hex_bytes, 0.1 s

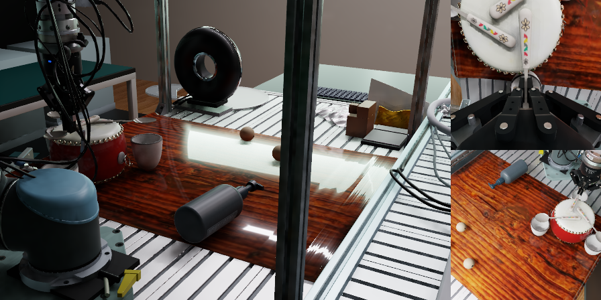R -330 358 1051, 0 100 0, 93 0 -37, 6. Camera 507, 0 37 93, 100 0 0

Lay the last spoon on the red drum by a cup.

8027FF80F8007FF7F7FFF
